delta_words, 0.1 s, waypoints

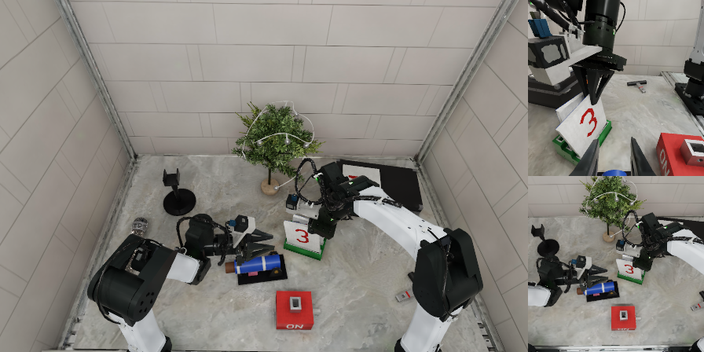R 148 785 463, -32 94 13, -35 1 -94, 9. L 22 751 402, 99 5 10, 10 0 -99, 30. Camera 922, 1 76 65, 100 -1 0

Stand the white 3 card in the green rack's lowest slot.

R down 1 away 2 tipaway 1 tipleft 1 close 9 L right 1 near 1 tipaway 0 open 1
